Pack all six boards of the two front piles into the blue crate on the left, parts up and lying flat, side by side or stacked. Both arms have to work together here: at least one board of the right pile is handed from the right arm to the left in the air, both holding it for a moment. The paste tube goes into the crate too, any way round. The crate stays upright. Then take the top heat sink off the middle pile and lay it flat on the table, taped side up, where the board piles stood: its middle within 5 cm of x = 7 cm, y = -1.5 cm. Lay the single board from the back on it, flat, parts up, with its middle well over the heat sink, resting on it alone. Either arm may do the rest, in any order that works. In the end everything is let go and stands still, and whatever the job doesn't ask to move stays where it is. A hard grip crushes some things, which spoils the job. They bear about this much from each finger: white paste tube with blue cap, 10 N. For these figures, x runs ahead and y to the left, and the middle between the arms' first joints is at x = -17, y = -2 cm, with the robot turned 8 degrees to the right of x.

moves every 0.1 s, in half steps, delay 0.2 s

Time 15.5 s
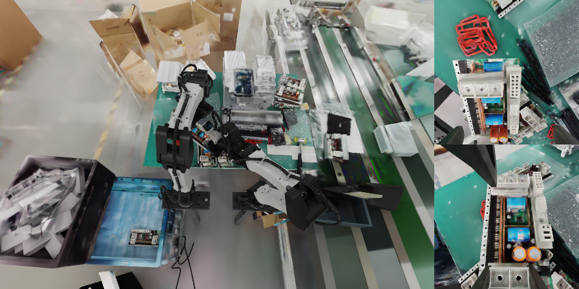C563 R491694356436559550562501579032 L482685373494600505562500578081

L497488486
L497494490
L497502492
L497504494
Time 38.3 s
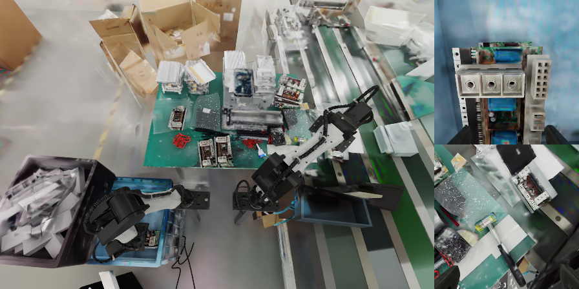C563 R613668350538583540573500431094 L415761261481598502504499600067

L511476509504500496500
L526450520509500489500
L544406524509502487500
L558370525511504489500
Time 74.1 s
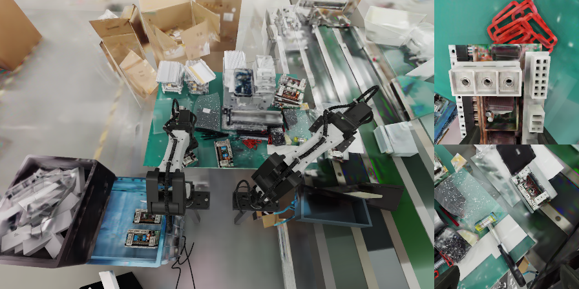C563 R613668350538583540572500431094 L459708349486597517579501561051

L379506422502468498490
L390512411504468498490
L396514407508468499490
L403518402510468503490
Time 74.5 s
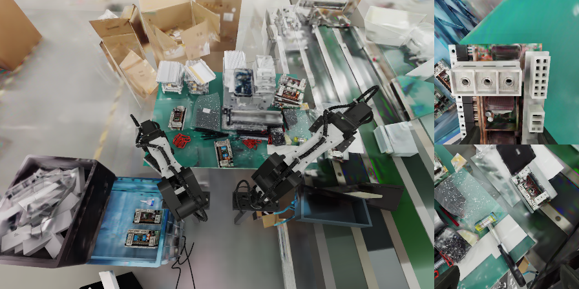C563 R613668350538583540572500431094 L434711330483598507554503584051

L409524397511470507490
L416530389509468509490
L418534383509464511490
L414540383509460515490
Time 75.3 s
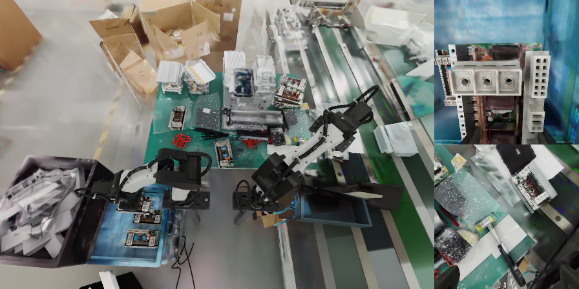C563 R613668350538583540572500431094 L413725290482598497501503600051

L447618491504508526490
L452608500504508526490
L454600502504508524490
L462582501504506522490
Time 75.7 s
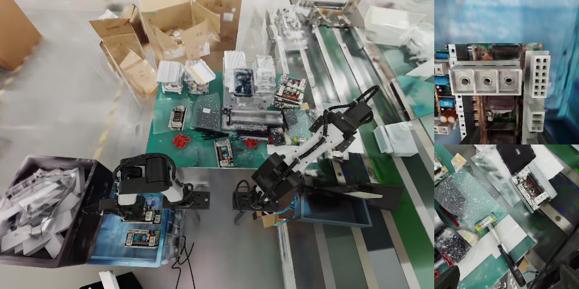C563 R613668350538583540572500431094 L414751287485599498501503600051

L472568500504506520490
L482546504505504516490
L490536505507504511490
L486518505507504511490
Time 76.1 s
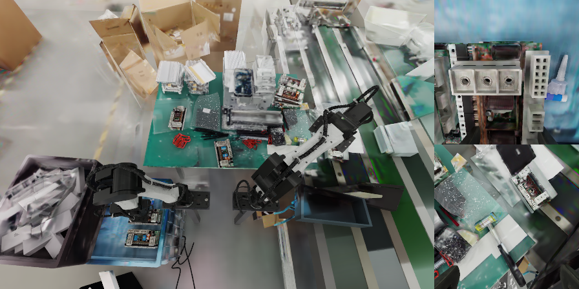C563 R613668350538583540572500431094 L415763287485599498502503600051

L484506505507504511490
L484498505507504509490
L485496507507504509490
L489496509507504507490
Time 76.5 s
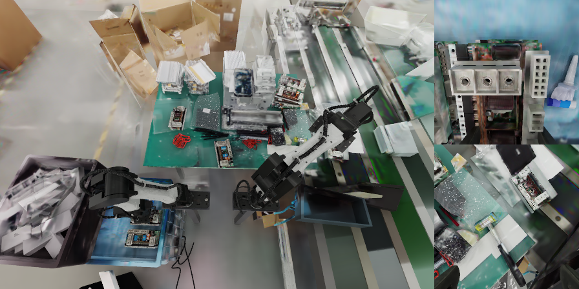C563 R613668350538583540572500431094 L415766287483598497502503600051

L491498509506504505490
L493498507506504503490
L494498505
L496498502
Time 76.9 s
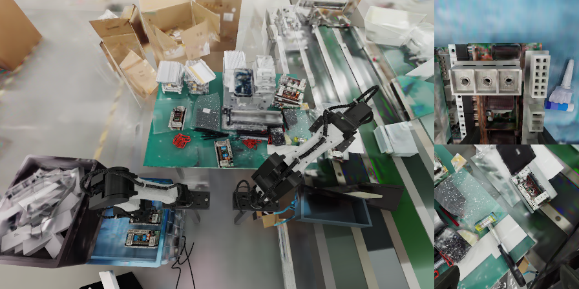C563 R613668350538583540572500431094 L414766287481598500503501600051

hold
hold
hold
hold
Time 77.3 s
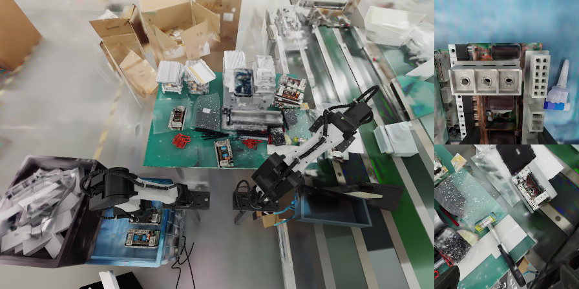C563 R613668350538583540572500431094 L414765288481598501504500600051

L494506499498498502490
L492512497
L496518498
L500522500
L496516498498498500518
L494508499498498502518
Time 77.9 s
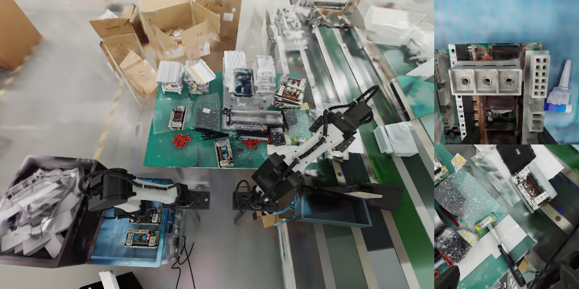C563 R613668350538583540572500431094 L414768288481598501504499600051

L492504497498498502516
L494504499
L498504498
L500504500
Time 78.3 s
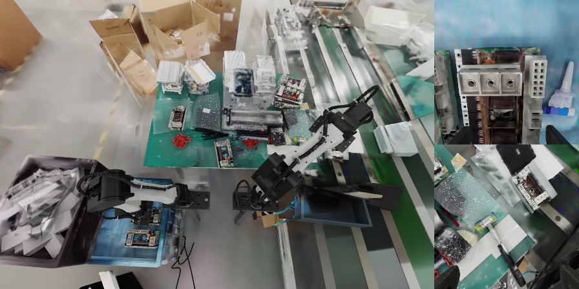C563 R613668350538583540572500431094 L414768288479598501504500600067

L518478502501500490500
L535452507502500482500
L551408508504500480500
L567374510504500480500
L585360513504504478500
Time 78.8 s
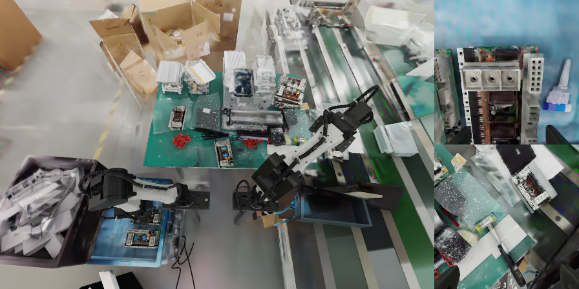C563 R613668350538583540572500431094 L413762288480598501504500600067

L606364517507508469500
L601368527507518469500
L579362535506528473500
L563376573504538482505
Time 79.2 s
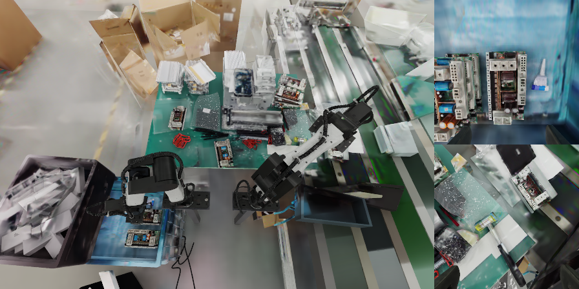C563 R613668350538583540572500431094 L416737288477597500506501600067

L562396609503544486505
L577430642502544482500
L581446642498534482500
L582450633497528486500
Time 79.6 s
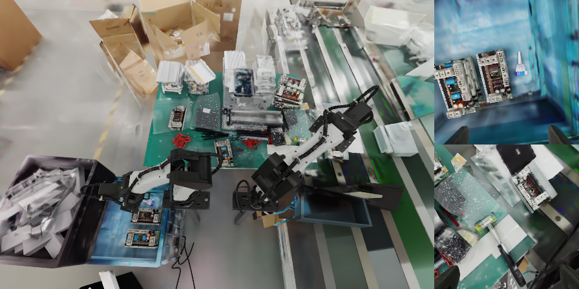C563 R613668350538583540572500431094 L419719303476597507532501595072

L581448623495526492500
L596450606494526497500
L607454595494526501500
L627462573494526503505
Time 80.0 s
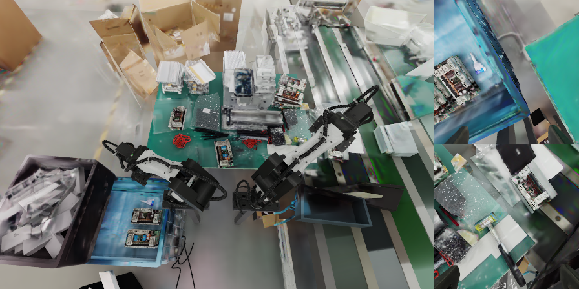C563 R613668350538583540572500431094 L432712330484598514557498582072

L633466557496524502505
L642470538496522504500
L643472528498522504500
L646476519499524506500
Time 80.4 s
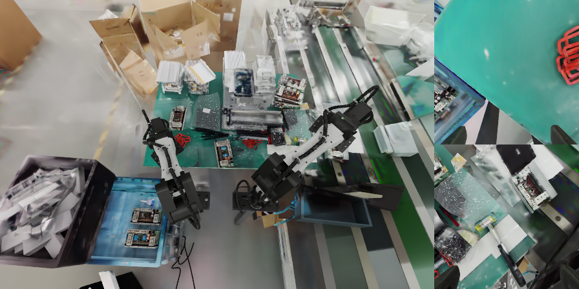C563 R613668350538583540572500431094 L459708346490598519580497560076

L642482516499524506500
L642486516497526506500
L640486520499528506500
L639484526503530506505
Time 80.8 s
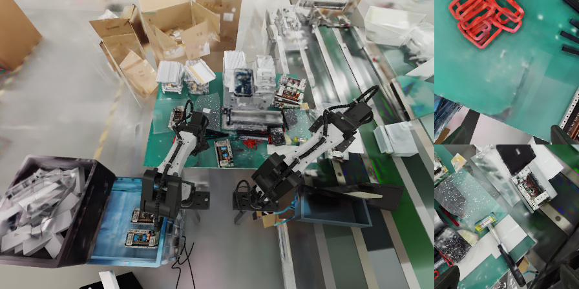C563 R613668350538583540572500431094 L484707350495598519591497541076

L637484530505530506505
L615496530508524505500
L597508532510520503500
L552520520508510503500
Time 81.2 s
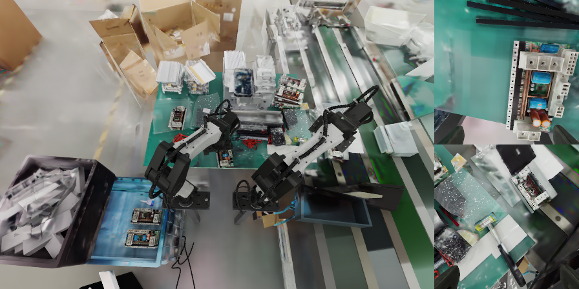C563 R613668350538583540572500431094 L508707353498599517598499520081

L521522512506502505500
L505510510506498503500
L497504506506498505500
L494502503505498506500
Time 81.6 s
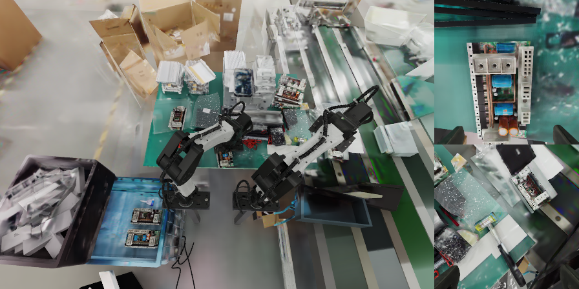C563 R613668350538583540572500431094 L516711355499598518599499516081

L492502499505498508500
L490502499503500508500
L490502499503500508500
L490502497503500506500
